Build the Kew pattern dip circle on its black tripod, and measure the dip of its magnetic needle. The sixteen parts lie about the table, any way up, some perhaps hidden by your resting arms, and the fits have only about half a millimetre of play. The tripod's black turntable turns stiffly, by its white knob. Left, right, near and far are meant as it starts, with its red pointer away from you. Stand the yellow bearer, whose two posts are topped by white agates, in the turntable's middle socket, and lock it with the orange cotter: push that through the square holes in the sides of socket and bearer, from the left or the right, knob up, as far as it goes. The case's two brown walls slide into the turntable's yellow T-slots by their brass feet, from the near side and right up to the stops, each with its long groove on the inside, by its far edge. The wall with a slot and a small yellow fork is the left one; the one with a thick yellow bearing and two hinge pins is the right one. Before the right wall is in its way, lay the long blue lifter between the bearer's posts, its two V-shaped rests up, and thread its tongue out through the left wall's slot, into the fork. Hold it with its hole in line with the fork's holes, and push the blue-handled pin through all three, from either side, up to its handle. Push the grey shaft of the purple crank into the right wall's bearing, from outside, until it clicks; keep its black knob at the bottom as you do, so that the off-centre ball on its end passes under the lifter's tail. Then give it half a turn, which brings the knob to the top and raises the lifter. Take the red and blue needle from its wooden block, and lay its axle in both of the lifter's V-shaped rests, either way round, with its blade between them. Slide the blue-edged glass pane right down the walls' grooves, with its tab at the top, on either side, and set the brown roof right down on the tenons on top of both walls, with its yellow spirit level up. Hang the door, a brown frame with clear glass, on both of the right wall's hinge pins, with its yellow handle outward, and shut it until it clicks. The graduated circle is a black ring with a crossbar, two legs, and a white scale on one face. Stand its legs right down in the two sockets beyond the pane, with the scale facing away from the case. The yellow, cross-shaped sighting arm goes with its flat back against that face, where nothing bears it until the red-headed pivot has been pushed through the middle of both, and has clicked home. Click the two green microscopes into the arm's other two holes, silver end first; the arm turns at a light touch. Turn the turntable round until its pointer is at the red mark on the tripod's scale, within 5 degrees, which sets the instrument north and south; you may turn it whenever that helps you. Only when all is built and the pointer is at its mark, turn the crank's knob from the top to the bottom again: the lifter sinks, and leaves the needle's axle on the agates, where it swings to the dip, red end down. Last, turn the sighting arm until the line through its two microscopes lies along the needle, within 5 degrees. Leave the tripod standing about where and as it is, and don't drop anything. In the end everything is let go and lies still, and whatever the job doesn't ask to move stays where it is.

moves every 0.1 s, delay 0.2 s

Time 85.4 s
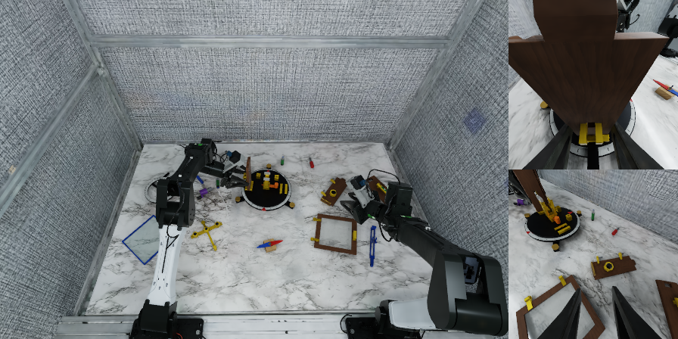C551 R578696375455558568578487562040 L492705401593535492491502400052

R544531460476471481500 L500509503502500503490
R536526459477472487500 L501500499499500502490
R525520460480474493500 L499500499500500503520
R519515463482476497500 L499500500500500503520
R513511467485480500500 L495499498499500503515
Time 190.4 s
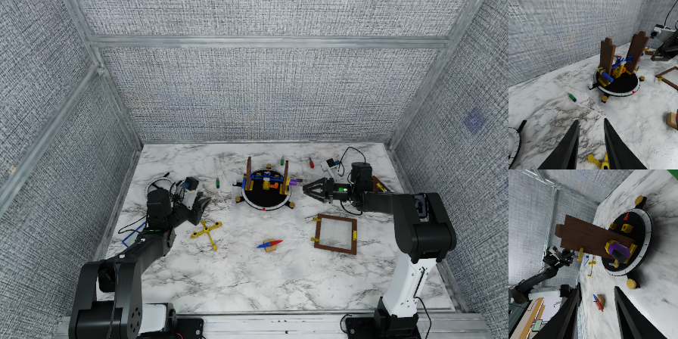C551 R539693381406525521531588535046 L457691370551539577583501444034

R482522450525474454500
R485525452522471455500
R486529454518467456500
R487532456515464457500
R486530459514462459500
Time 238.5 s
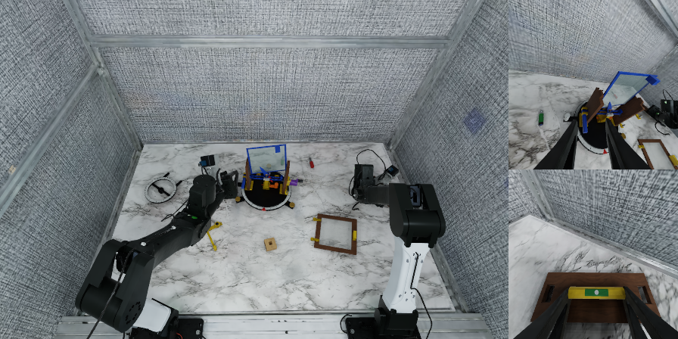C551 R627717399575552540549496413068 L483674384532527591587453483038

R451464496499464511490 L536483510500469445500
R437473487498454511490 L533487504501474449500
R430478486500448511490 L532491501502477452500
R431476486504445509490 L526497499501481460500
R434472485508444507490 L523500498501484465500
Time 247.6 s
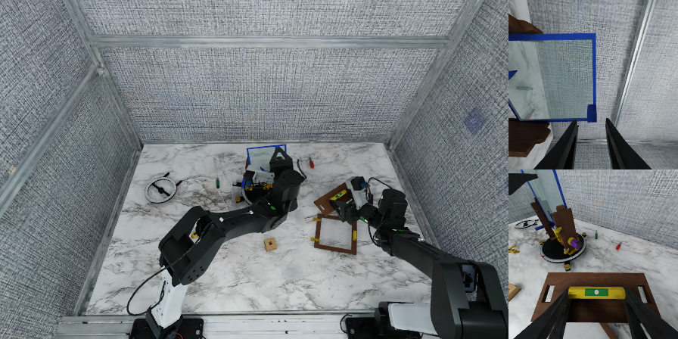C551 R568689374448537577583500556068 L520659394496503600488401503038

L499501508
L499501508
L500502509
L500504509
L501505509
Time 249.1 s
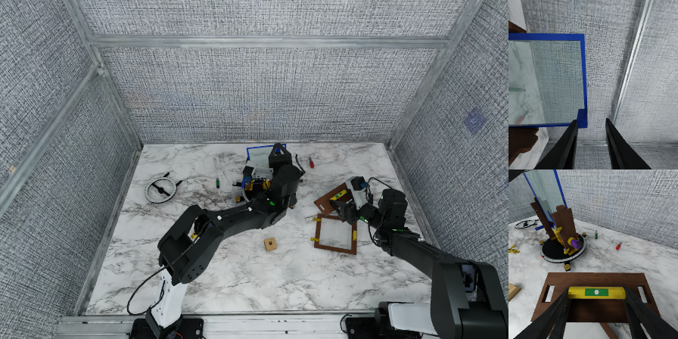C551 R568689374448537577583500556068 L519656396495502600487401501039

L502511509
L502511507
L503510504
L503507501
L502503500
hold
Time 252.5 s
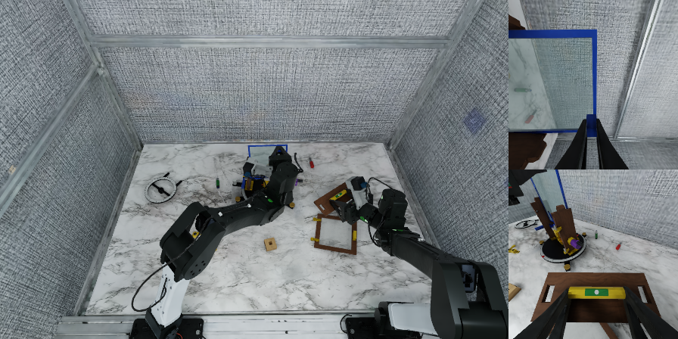C551 R568689374448537577583500556068 L520660400502505600493400506014

L503489498503506501490
L503489498503506501490
L503489498503505501490
L503489498503505501490
L503489498503505501490
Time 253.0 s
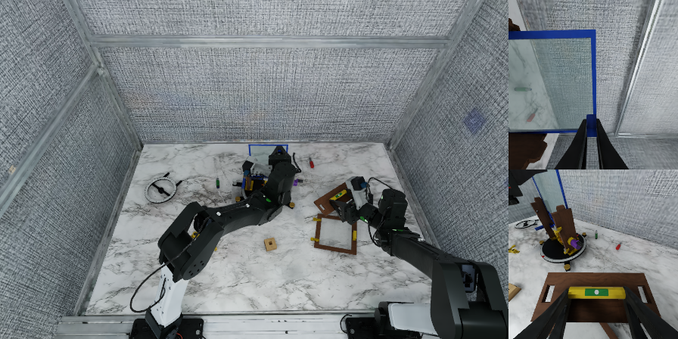C551 R568689374448537577583500556068 L520660400506506600495400506014

L503489498503504500490
L503489498502504500490
L502489499502502500490
L501489500
L500500500500500500490
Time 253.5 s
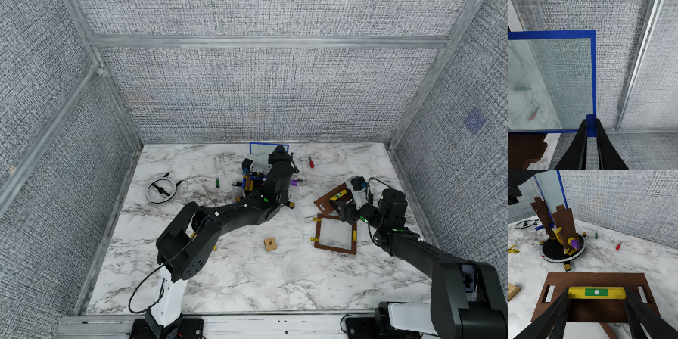C551 R568689374448537577583500556068 L521660400510505599498400506014

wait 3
L499500501
L498499501501500500490
L498499501
hold
L500499500501501500490
hold
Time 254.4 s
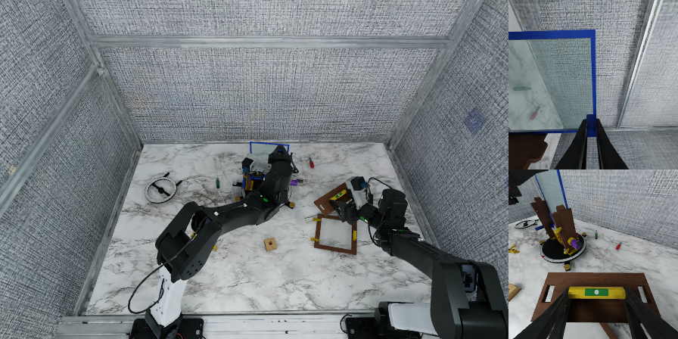C551 R568689374448537577583500556068 L521660400512505599499400505014

L500499500501502500490
hold
hold
hold
hold
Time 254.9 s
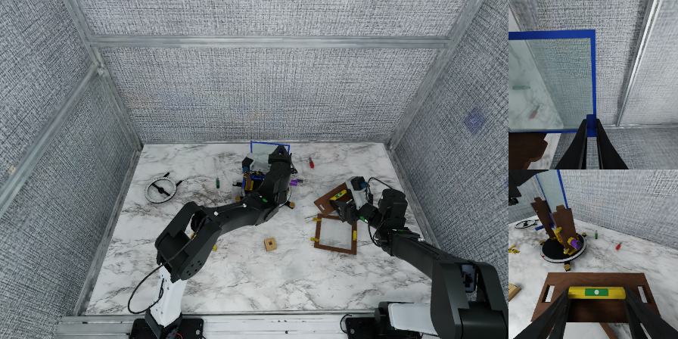C551 R568689374448537577583500556068 L522660400514505599500400505014

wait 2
L499500500
hold
L499500499
hold
L499501499
hold
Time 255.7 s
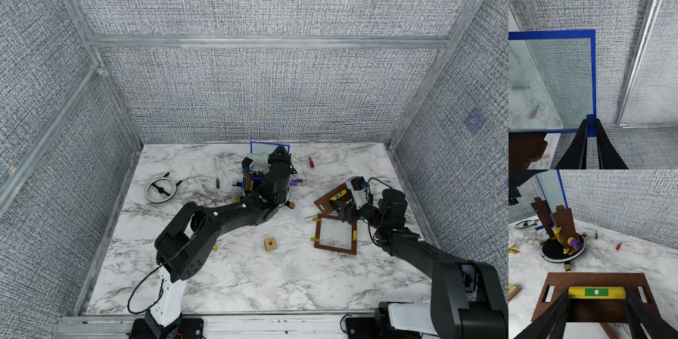C551 R568689374448537577583500556068 L521660399514504599500400504014

L499502500
L500502500
L500503500
L500503500
L500504500
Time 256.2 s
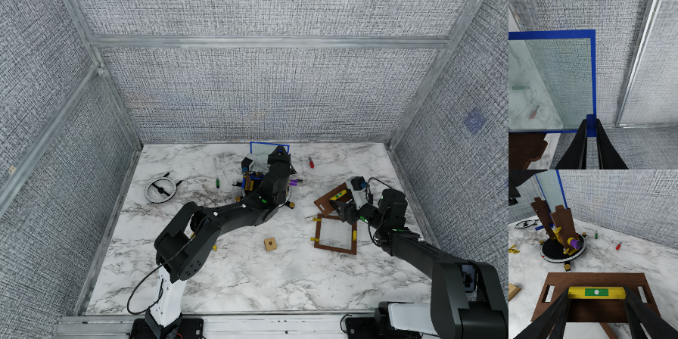C551 R568689374448537577583500556068 L521660399514504599499400504014

L500505500
L500506501
L500507501
L500508501
L500510501
L500512501
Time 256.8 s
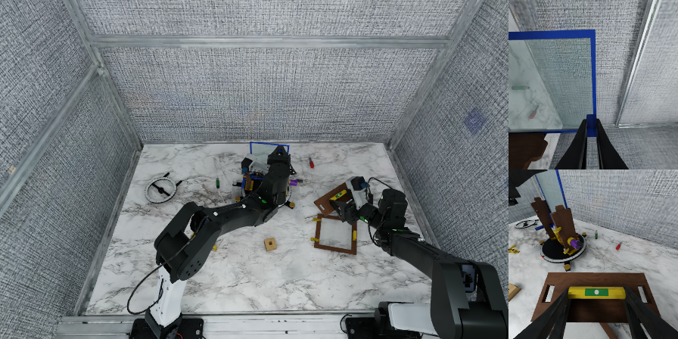C551 R568689374448537577583500556068 L521660399514503599499400504014

L500514501
L501516501
L502518501
L502521502
L502523502498499503490
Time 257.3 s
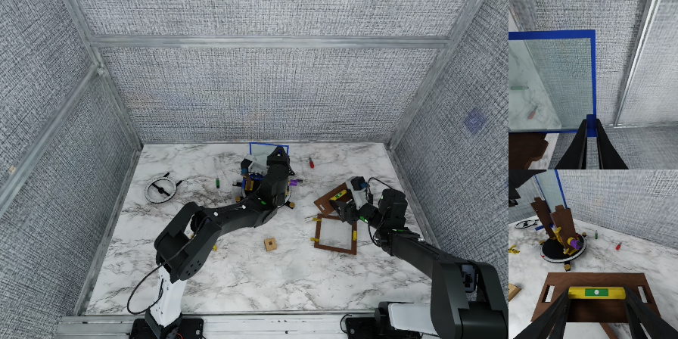C551 R568689374448537577583500556068 L521660399514502599498400502014

L502525503498499503490
L502528503498499503490
L501530504497499503490
L502532504497499503490
L503534504497499504490
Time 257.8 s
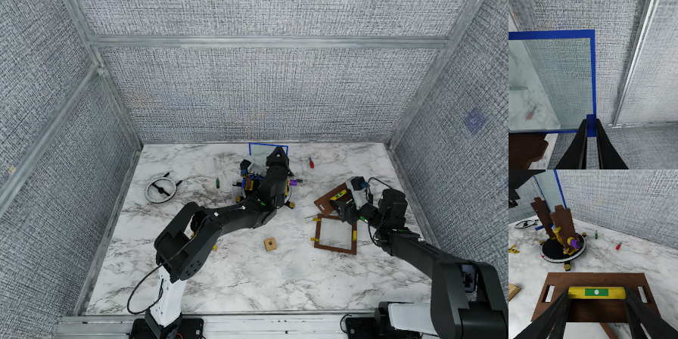C551 R568689374448537577583500556068 L520660399514500599497400501014

L503535504496499504490
L503535505496499504490
L502536505495499504490
L502536505495499504490
L503536505495499504490
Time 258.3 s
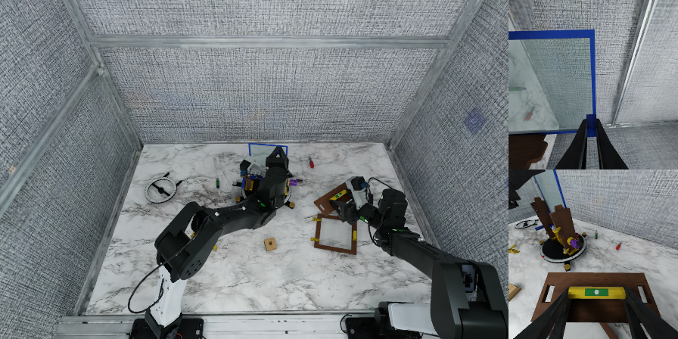C551 R568689374448537577583500556068 L520660398514499599496400499014

L503536504495499504490
L503536504495499504490
L500500500500500500490
hold
hold
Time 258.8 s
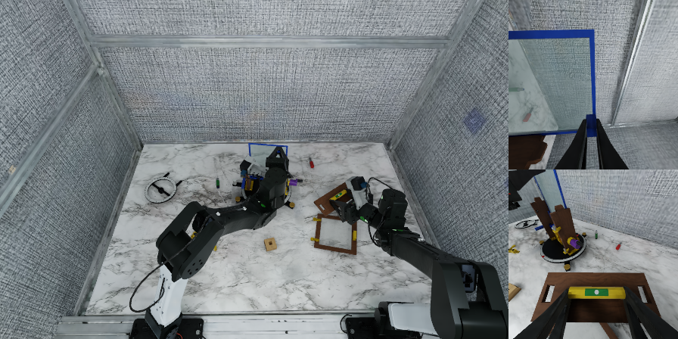C551 R568689374448537577583500556068 L520660399513497599496400498014

hold
L499496499500500500490
L498491499501499499490
L498491498
L498491499
L497491499
L497491499
L497491499
L497491499
L498496500500500500490
L500502500
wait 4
L502504500498500502490
L504506501497501504490
L505508501496501506490
L505511501496501507490
L505514501495501507490
L505516501495501507490
L505519501494501508490
L505522501494501509490
L505524501493501509490
L505527501493501509490
L505530501492501510490
L505531501492501510490
L505533501492501510490
L505535501492501510490
L505537501492501510490
L505539501492501510490
L505541501492501510490
L506543501492501510490
L505546501492501510490
L505548501492501510490
L505550501492501510490
L500500500500500500490
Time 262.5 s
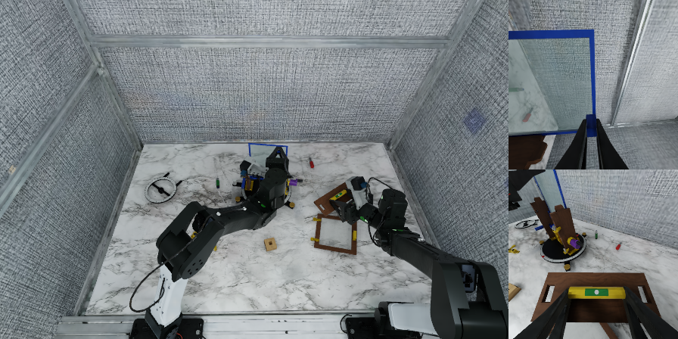C551 R568689374448537577583500556068 L520660398513497599496400497014

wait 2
L500502500
L499500503498500501509
L498498505496499502500
L498497506494499503500
L499497507492499504500
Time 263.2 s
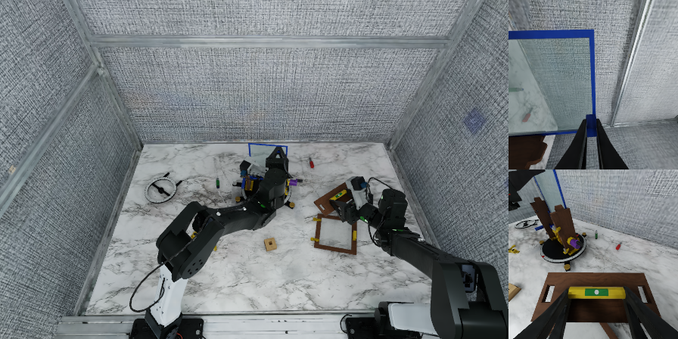C551 R568689374448537577583500556068 L520660399514497599496400497014

L499496506494499504500
L498492504496499502500
L497490503
L496490503
L498493502
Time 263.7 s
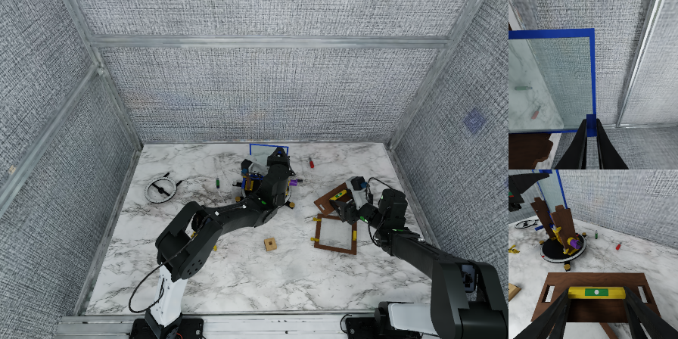C551 R568689374448537577583500556068 L521662399514504599499400504014

L499495501500500501500
L499494501
L499494501
L499494501
L499494501
L499494501
L499494501
L499495501
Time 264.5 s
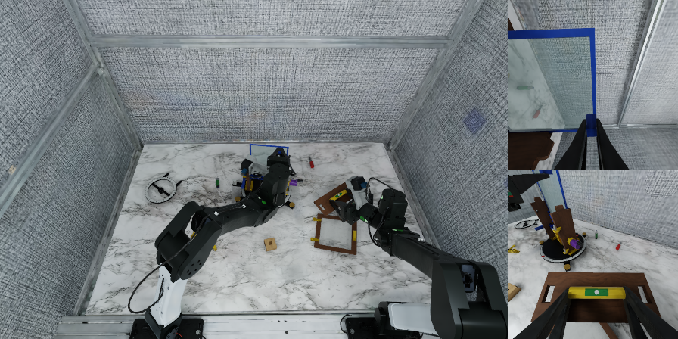C551 R568689374448537577583500556068 L521662399514505599500400505014

L499495501
L498495501
L498495501
L498495500
L499495500
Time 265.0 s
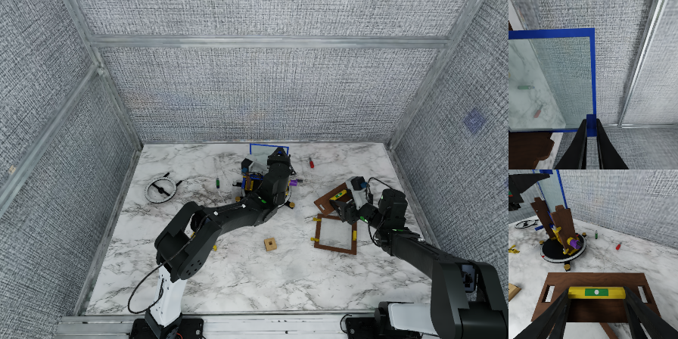C551 R568689374448537577583500556068 L521662399515506599501400506014

L499495500
L499495500
L499495500
L499495500
L499495500
L499496500
L499496500
L499496500
L499496500
L499496500
L499496500
L499496500
L499496500
L501502500500501500500
L504511500499502501500
L505518500498502501500
L505521501497502502500
L505522501497502502500
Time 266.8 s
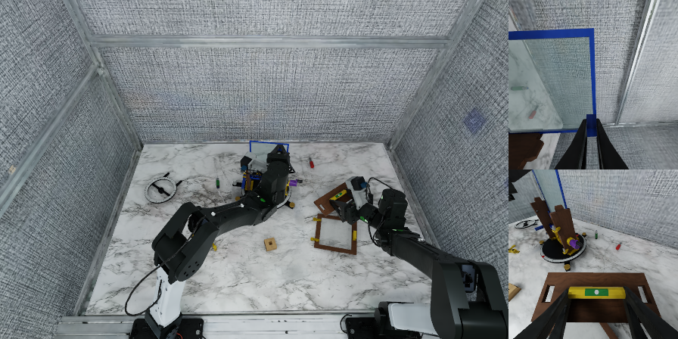C551 R568689374448537577583500556068 L521658399515504599500400504014

L505522501497502502500
L505521501497502501500
L504520501497502501500
L502518501498501501500
L501516501
L502517501498500502500
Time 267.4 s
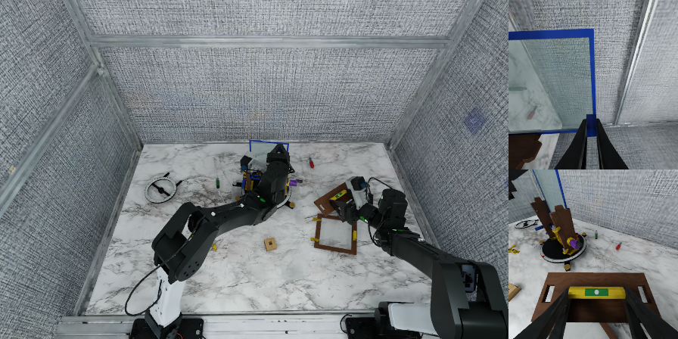C551 R568689374448537577583500556068 L520658399515503599500400503014

L503518500497500502500
L503518500497500502500
L503518500497501502500
L504518500497501502500
L504518500497501502500
L503518500497501502500
L503518500497501502500
L503517500497501502500
L502515500
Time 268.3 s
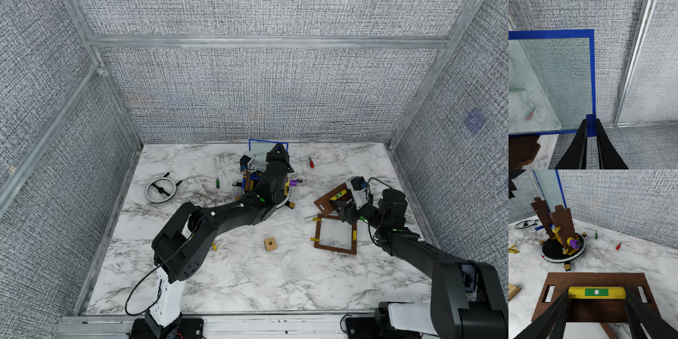C551 R568689374448537577583500556068 L520658400515502599500400502014

L502511500
L502509500
L502508500
L501507500
L501506500
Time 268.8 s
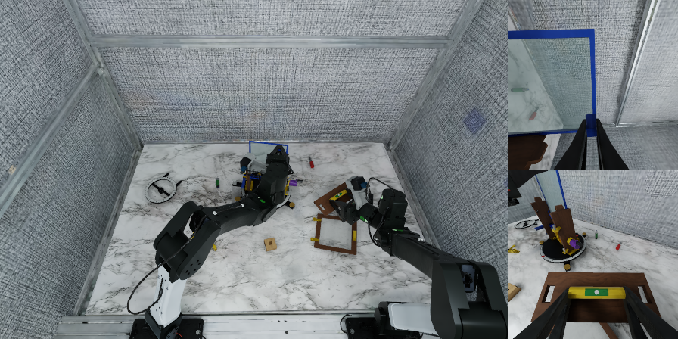C551 R568689374448537577583500556068 L520660400515503599500400503014

L501506499
L501505499
L500505500
L499504500
L499503500
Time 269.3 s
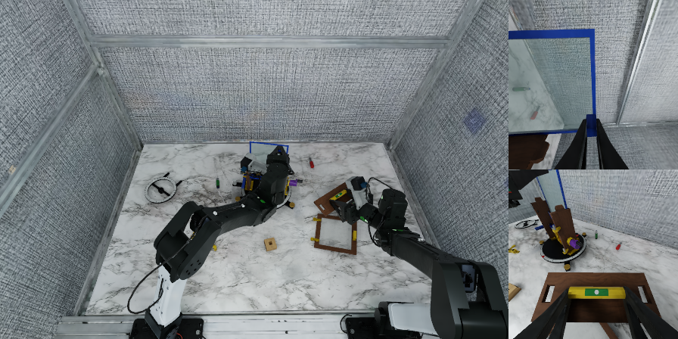C551 R568689374448537577583500556068 L521661400516504599501400503014

L500503500
hold
hold
L500498500
L500497500
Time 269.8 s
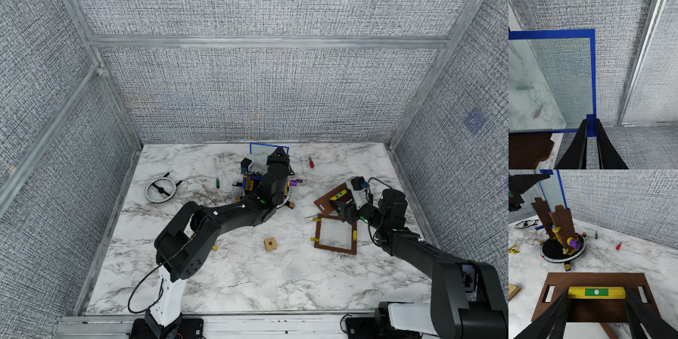C551 R568689374448537577583500556068 L521662400516505599502400505014

L500497500
L499497500501499499500
L499496500
L500496500502499498500
L501496499502499498500
L501496499502499498500
L500495500502499498500
L499495500502498498500
L498495500502498498500
L498495500502499498500
L499494501502499498500
L499494500
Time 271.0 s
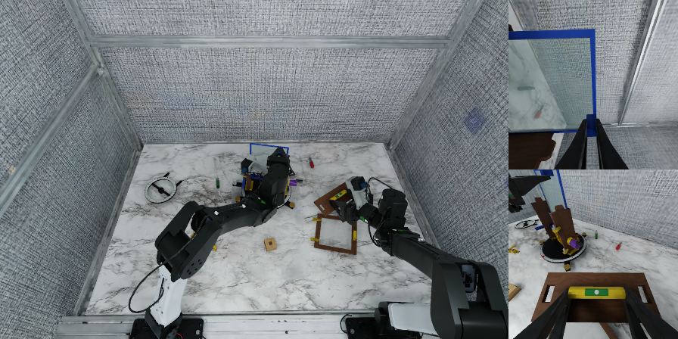C551 R568689374448537577583500556068 L521663400515505599502400505014

L499495500
L499495500
L499495500
L500495500
L500495500
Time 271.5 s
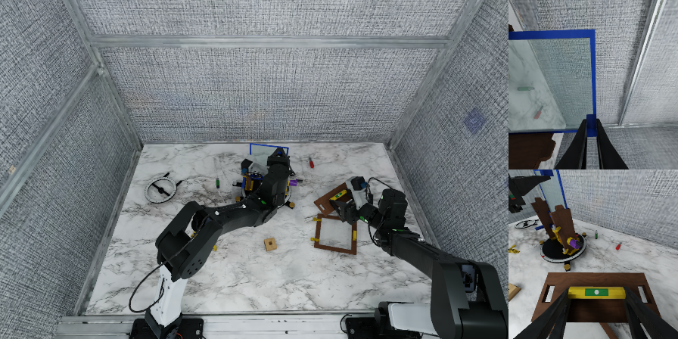C551 R568689374448537577583500556068 L521663400514505599501400505014

L500495500
L500495500
L501495500
L501495500
L501496500
L501497500
L501498500
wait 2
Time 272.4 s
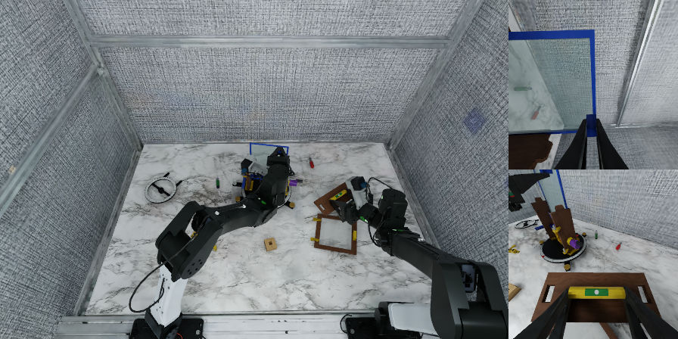C551 R568689374448537577583500556068 L521662400514503599500400503014

hold
L501502499499501501514
L502505499498502502500
L502507499498502503494
L502510499497501503486
L502512499496501504492
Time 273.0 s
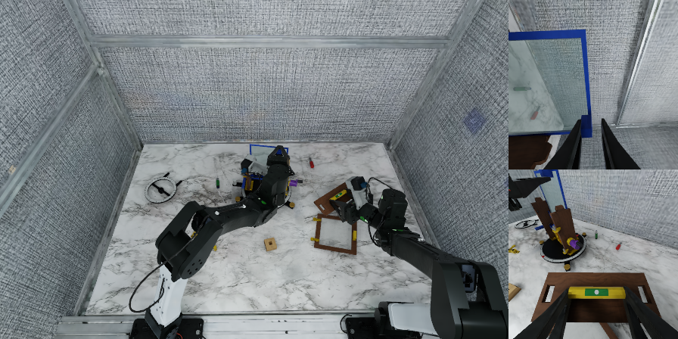C551 R568689374448537577583500556068 L521662400514503599500400503024

L501514499496501504500
L501516499496501504500
L501518499496501504500
L501520499496501504500
L501522499496501504500
L501524499496501504500
L501526499496501504500
L500526500496501504500
